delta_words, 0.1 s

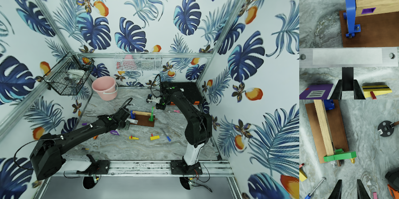R 69 642 445, -33 93 18, 34 -7 94, 25. L -180 708 325, 9 91 41, 97 0 -23, 18. Camera 808, 0 78 63, 100 0 0

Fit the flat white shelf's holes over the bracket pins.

R right 0 L right 39 down 1 tipaway 3 ccw 4 tipright 1 close 18
